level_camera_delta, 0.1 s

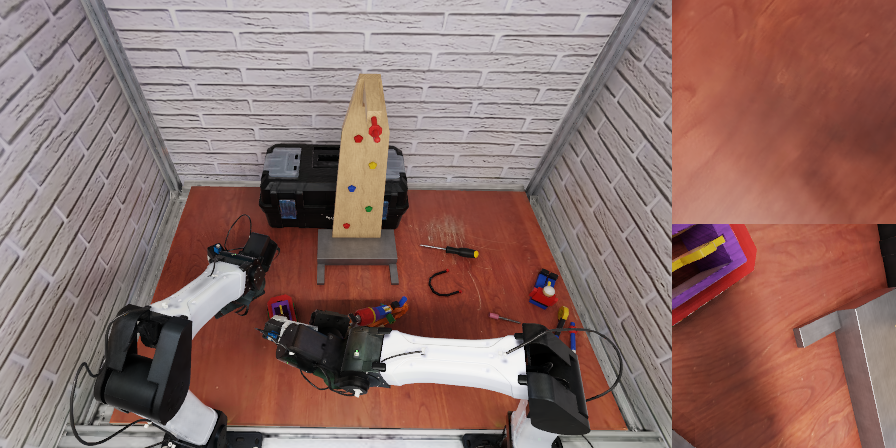R -28 724 327, -22 64 73, 24 -69 68, 31. L -247 807 426, -46 84 28, 75 20 63, 74. Camera 887, 1 78 63, 100 -1 0

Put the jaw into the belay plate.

R532471509504516508501 L486495505520479515499
